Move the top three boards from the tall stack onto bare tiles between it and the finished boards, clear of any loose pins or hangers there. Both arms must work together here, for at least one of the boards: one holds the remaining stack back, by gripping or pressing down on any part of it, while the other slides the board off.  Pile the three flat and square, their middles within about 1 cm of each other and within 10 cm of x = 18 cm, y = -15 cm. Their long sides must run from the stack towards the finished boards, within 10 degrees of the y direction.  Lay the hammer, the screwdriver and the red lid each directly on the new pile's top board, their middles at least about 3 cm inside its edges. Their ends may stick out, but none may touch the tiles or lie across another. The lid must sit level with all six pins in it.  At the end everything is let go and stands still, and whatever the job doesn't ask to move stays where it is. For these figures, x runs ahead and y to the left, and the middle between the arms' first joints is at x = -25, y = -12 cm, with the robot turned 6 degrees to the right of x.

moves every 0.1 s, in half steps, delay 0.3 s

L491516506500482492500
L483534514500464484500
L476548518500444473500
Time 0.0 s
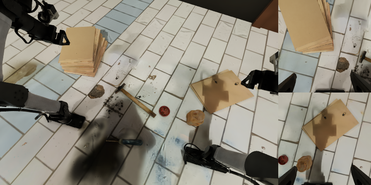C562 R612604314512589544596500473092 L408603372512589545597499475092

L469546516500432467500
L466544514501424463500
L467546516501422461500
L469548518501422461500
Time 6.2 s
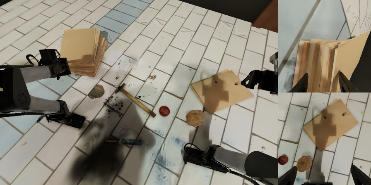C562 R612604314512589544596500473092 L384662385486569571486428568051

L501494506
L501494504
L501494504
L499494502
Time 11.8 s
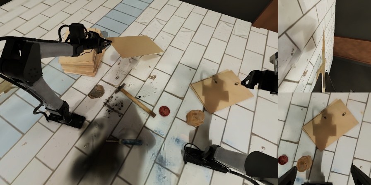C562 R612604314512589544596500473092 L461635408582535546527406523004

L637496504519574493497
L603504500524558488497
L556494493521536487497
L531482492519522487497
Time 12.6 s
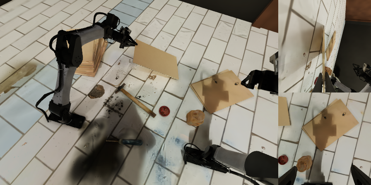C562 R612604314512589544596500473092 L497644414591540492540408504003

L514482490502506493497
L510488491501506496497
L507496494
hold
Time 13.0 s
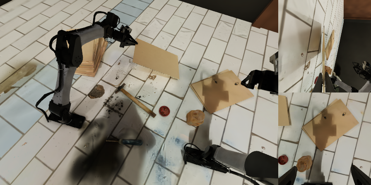C562 R612604314512589544596500473092 L498641413592538491538407501003

hold
L498506500
L498506500
L498504500
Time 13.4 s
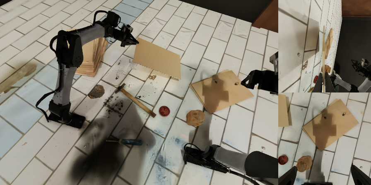C562 R612604314512589544596500473092 L499639412593536489536407499003

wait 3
L500518502500498500508
L502532501
L501550498
L502564493493496504500
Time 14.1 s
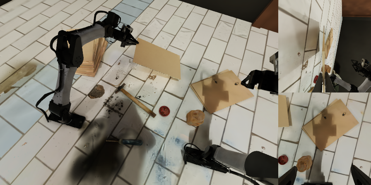C562 R612604314512589544596500473092 L499640413593536489536407498004

L498572492491496506500
L496574493490496509500
L489576497493496514500
L484578500496496519500
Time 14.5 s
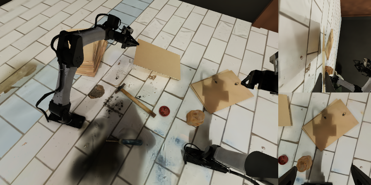C562 R612604314512589544596500473092 L499644413593534490534406495004

L478586501498496527500
L475600508502494534500
L477602516507492537500
L478602518510490541508
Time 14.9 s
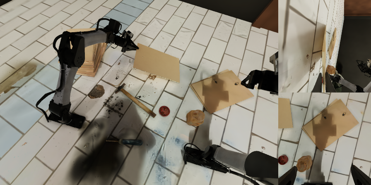C562 R612604314512589544596500473092 L498653411591539487539408499005

L478600520510490541500
L480598519508488541500
L483584516508490535508
L485572514506490532500
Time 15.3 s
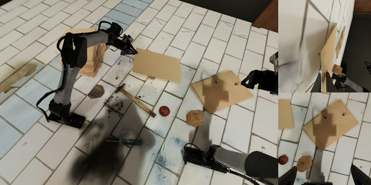C562 R612604314512589544596500473092 L497661411587547486547412498007

L486560512505490528500
L486548512503490522500
L488542509503490520500
L488540509502490518500
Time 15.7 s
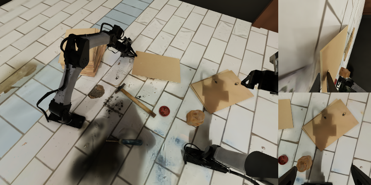C562 R612604314512589544596500473092 L496668411583555488555417496009

L488540509500492518500
L487540507500492518500
L488536509502492516500
L488530509501492514508
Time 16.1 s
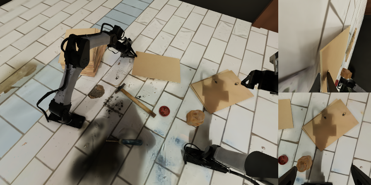C562 R612604314512589544596500473092 L496669412582557489556418495009

L489522507501494512500
L489518505500496508500
L492508502
L496500499
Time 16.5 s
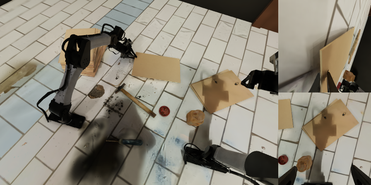C562 R612604314512589544596500473092 L496672412579561491561421495010

hold
L499498496
L499498496
L501496496
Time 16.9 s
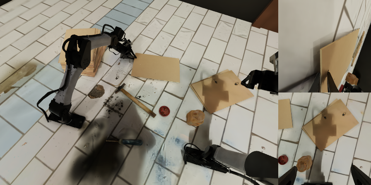C562 R612604314512589544596500473092 L495674413577564492564423496011

L501496496
L501496496
L501496498
L502494500
L502494500
L502494500
L502494500
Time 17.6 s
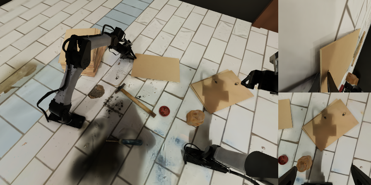C562 R612604314512589544596500473092 L494675412576564492564423496011

L502494500
L502494500
L502490500500500498514
L504484499500500498506
L494482501
L483480506
L475474508
L464468511
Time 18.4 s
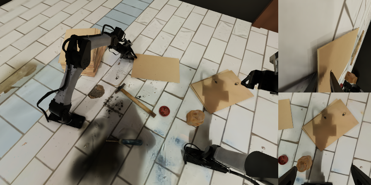C562 R612604314512589544596500473092 L495674412577563490563422497019

L458452514508500498513
L457434517510500498513
L454412507510482500517
L454392497511466502511
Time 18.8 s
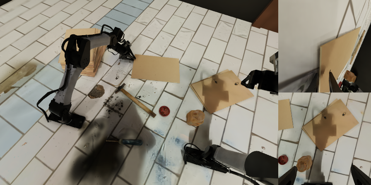C562 R612604314512589544596500473092 L492674411576564488564423500020

L441360479506444507520
L430336474500426508515
L410340470495414512519
L394358470493408512513
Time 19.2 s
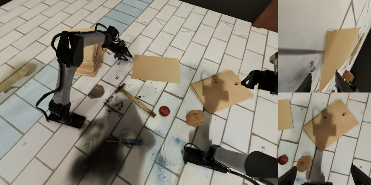C562 R612604314512589544596500473092 L483666407574567497567426509046

L370390472491406513515
L347414473491404513510
L317434475491402513511
L303444476493402514507
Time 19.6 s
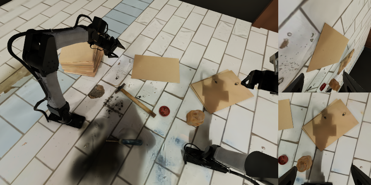C562 R612604314512589544596500473092 L470646399566572520564432535067

L296452473495404514510
L295458471496408515507
L296480475497414515507
L300498483499420515505
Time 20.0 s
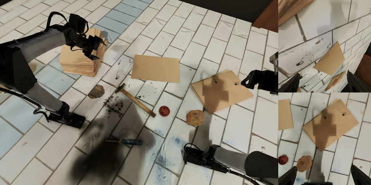C562 R612604314512589544596500473092 L441638392543581540545442568081

L317534491497430515500
L333558497497442513500
L364580506499456513500
L385594511498466511500
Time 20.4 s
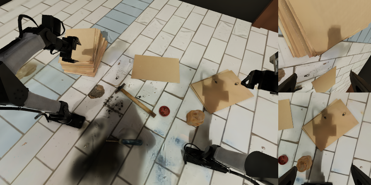C562 R612604314512589544596500473092 L408638387516586548514449585090

L428602509498478507500
L456596506497488505500
L478566503499496504500
L486542501
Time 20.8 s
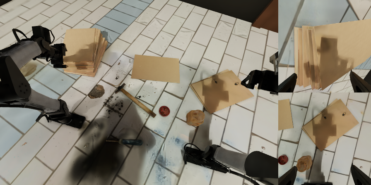C562 R612604314512589544596500473092 L386652388500587549494451587090

L489522498
L490518494
L491520488
L491522482
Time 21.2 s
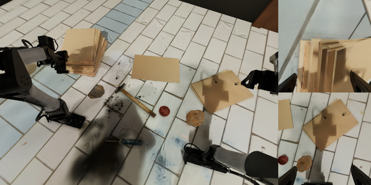C562 R612604314512589544596500473092 L384664388498588548492452587090

L491522482
L491520482494498501500
L491520482494498501500
L491520482494498501500
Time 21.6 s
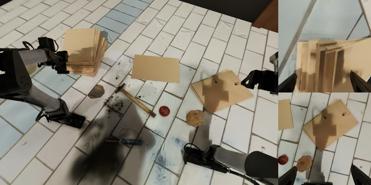C562 R612604314512589544596500473092 L383664389497586551492449586090

L491520482494498501500
L491520482492498502500
L491520482492498502500
L491518482492498502500
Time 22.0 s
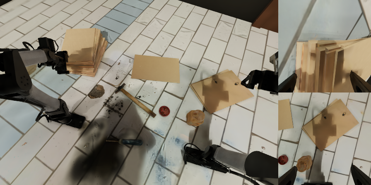C562 R612604314512589544596500473092 L383665389497586552492448585091

L497500488494498501500
L501482494494498501500
L501484479494498501500
L499486469
L498490459
L499494455
L499496453
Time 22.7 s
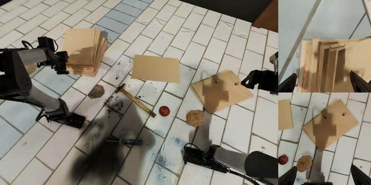C562 R612604314512589544596500473092 L384664386498588548492452587091

L497496453
L495486464
L495476479
L492472502512498505491
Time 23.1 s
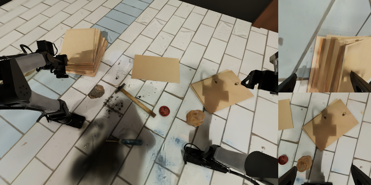C562 R612604314512589544596500473092 L385664379498588548491452587091

L487466524522498507491
L485470539535496508480
L484476545541492509484
L485488541539490507479
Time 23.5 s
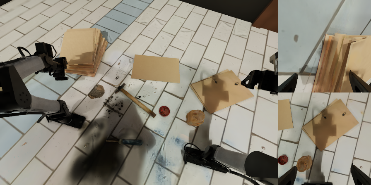C562 R612604314512589544596500473092 L386663375497588548491452587085

L487494538536490506486
L489498530526492504489
L492508516515494503495
L494506508508496500500
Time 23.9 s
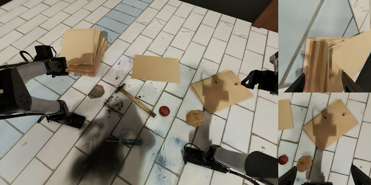C562 R612604314512589544596500473092 L383661383492575566491434575058

L495498505506496501500
L496492507
L496490507
L496490507
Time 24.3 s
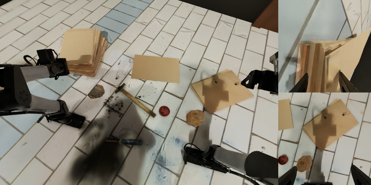C562 R612604314512589544596500473092 L383663385490570571489428569051

L496490507
L497492505
L499494502
L499496502
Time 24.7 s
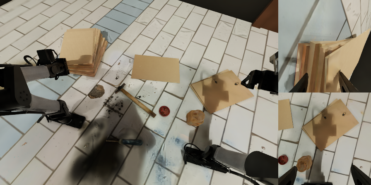C562 R612604314512589544596500473092 L382663385490569572489428568051

L500496502
hold
hold
L502498501500502500460
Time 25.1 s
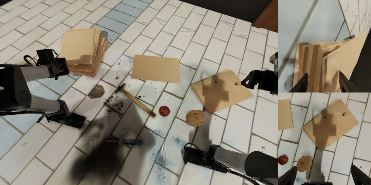C562 R612604314512589544596500473092 L382662386489568572489427567051

L500498502500502500460
L501502498498502500470
L504516491493500498480
L504514491493500498481
L502514491493500498481
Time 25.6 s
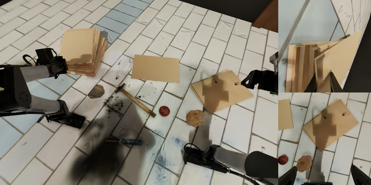C562 R612604314512589544596500473092 L381659388488565575490424564020

L503496485498500499490
L505478480502500500490
L503458485513500501490
L501444494521500503490
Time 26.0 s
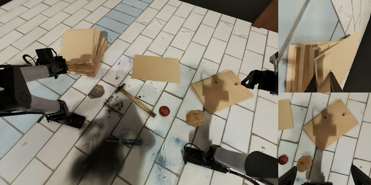C562 R612604314512589544596500473092 L382659387488565575490424564019

L500436500530500503490
L499432504532500505484
L498432509534500504485
L499430513534500504487
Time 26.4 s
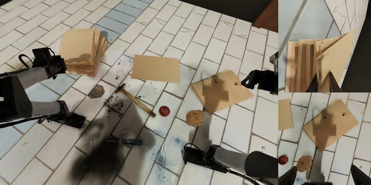C562 R612604314512589544596500473092 L382652385487560579491420559015

L499434513534502504489
L499438513534502504491
L500428502533502502492
L504418491532502503494
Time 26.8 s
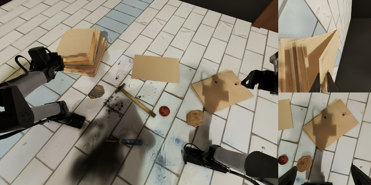C562 R612604314512589544596500473092 L382643386486547587493412546009

L510418489530506503495
L517428494525508502500
L559436513523528501500
L598442523520546499500
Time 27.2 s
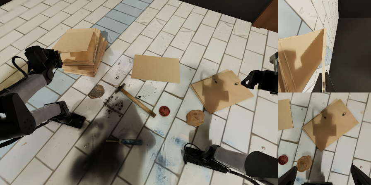C562 R612604314512589544596500473092 L382634387485534593495406533004

L643446537518566500497
L665446544518576500497
L676438548520582499497
L682436546522586499497
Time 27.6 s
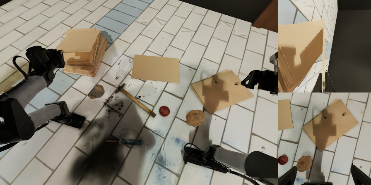C562 R612604314512589544596500473092 L391633387498533594497406533004

L684440544520588499497
L683440542522588499497
L683438542522588499497
L683438540524590498497
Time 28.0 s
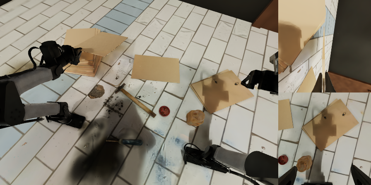C562 R612604314512589544596500473092 L418635394536534587508406534004

L682444536522590499497
L681452532522590497497
L680456530522592497497
L678456529522592497497
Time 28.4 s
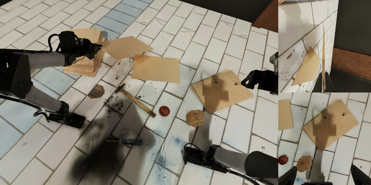C562 R612604314512589544596500473092 L447636402570536562521407530004

L673454528525592494497
L672452528528590489497
L634462525533574484497
L598482515533558482497
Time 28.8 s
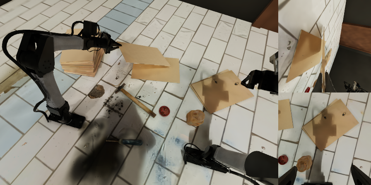C562 R612604314512589544596500473092 L476641408587542523536411526004

L553480508528538481497
L528474506525522484497
L516470500519514485497
L515466501516510488497
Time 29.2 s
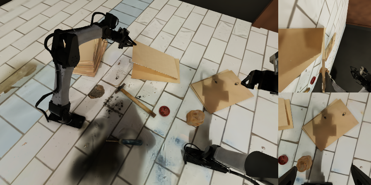C562 R612604314512589544596500473092 L496643412591542493542410511004

L515466501514510488497
L515466503514508488497
L513468501512508489497
L509474502508506490497
